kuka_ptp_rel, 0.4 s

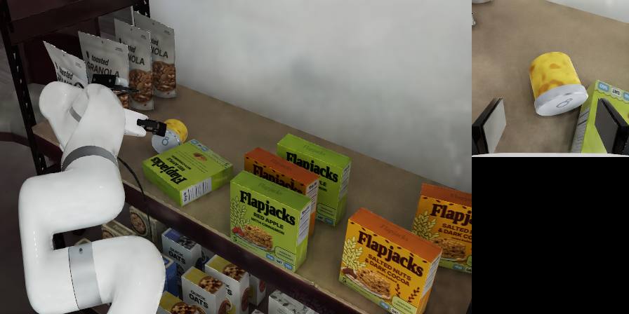R joints 54 27 -112 -50 58 58, 533 500 86, 80 0 -60, 14 -97 18, 87. Camera -213 -326 744, 66 50 -56, 60 -80 0

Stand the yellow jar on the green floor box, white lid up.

PTP_REL {A1 -4.53, A2 -0.05, A3 -0.42, A4 9.72, A5 -5.18, A6 -15.54}
GRIP(88.5)
